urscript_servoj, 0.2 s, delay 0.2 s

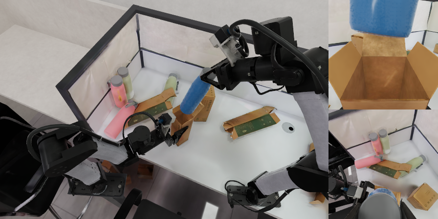R joints 35 86 123 -77 -18 -3, 244 -69 425, 41 69 -60, 78 -61 -16, 43. L joints -57 85 17 66 -6 0, 224 -5 167, 63 -78 -2, -78 -63 0, 62. Camera -156 34 845, 54 3 -84, 7 -100 0
servoj([0.6130, 1.4988, 2.1432, -1.3394, -0.3173, -0.0466]) # right
rq_move(135) # right
servoj([-1.0022, 1.4850, 0.2940, 1.1589, -0.0975, -0.0026]) # left
rq_move(83) # left

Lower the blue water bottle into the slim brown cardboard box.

servoj([0.6224, 1.4944, 2.1222, -1.3192, -0.3311, -0.0369]) # right
rq_move(164) # right
rq_move(90) # left
